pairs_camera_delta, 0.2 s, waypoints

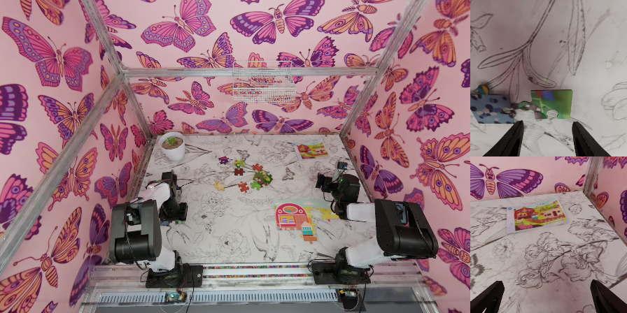R 435 92 940, 11 -43 89, 99 13 -7, 92. L -247 271 877, 0 67 74, 100 -1 1, 53. Camera 879, 0 -63 -77

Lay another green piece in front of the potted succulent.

R: position x=+0 y=+0 z=+0 rotation rx=+0.1 ry=+0.0 rz=+0.0 | L: position x=+1 y=-33 z=-17 rotation rx=+9.2 ry=-0.9 rz=+1.2 grip=+1
